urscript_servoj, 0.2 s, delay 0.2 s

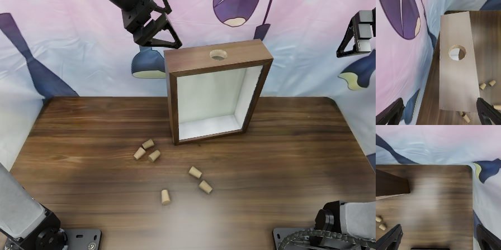R joints -12 77 99 -85 -6 -11, 273 -331 313, 46 1 -89, 1 -100 0, 93. L joints -28 98 115 -71 25 44, 326 34 332, 27 -63 -73, -96 -22 -17, 93. Camera -81 5 559, 60 -1 -80, -1 -100 1
servoj([-0.2075, 1.3443, 1.7330, -1.4841, -0.1050, -0.1979]) # right
rq_move(0) # right
servoj([-0.4930, 1.7136, 2.0119, -1.2310, 0.4383, 0.7672]) # left
rq_move(1) # left

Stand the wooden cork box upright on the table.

servoj([-0.4921, 1.7219, 1.9929, -1.3243, 0.4557, 0.7775]) # left
rq_move(0) # left
